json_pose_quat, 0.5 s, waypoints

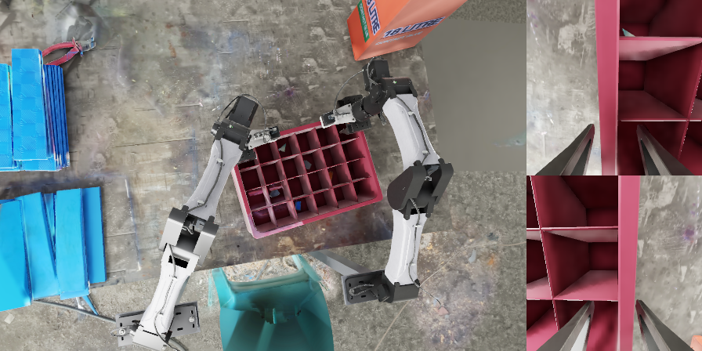R 493 -282 97, -7 25 -97, 99 15 -3, 56. L 449 26 94, 1 -23 -97, -99 -15 3, 57. Camera 301 108 1053, 6 -13 -99, -13 -98 13
{"right": {"position": [0.493, -0.282, 0.097], "rotation": [0.109, -0.648, -0.750, -0.074], "gripper": 0.056}, "left": {"position": [0.449, 0.026, 0.094], "rotation": [0.085, 0.756, -0.645, 0.075], "gripper": 0.057}}

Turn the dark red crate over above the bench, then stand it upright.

{"right": {"position": [0.500, -0.282, 0.077], "rotation": [0.099, -0.647, -0.752, -0.081]}, "left": {"position": [0.453, 0.021, 0.074], "rotation": [0.083, 0.754, -0.645, 0.089], "gripper": 0.056}}
